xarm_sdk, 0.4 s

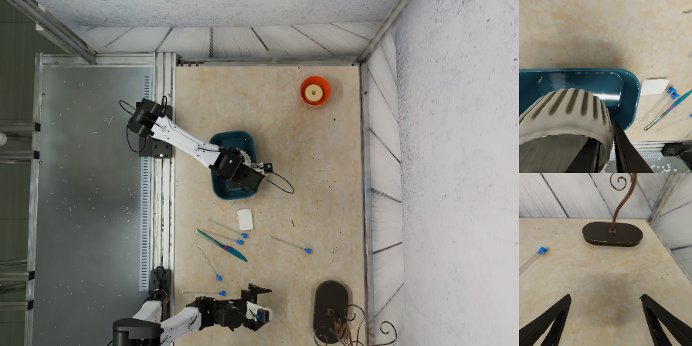R 390 -317 78, 86 -9 -50, -7 -100 5, 96. L 298 129 133, 7 -10 -99, 14 -98 11, 14. Camera 365 68 1311, 0 6 -100, 100 0 0
right.set_servo_cartesian([390.0, -316.9, 78.2, 174.7, -60.0, 0.3])
right.set_gripper_position(850)
left.set_servo_cartesian([297.8, 129.4, 132.7, 173.7, -3.4, 8.3])
left.set_gripper_position(120)

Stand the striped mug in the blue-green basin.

left.set_servo_cartesian([285.3, 127.2, 149.0, 171.6, -6.8, 8.3])
left.set_gripper_position(0)
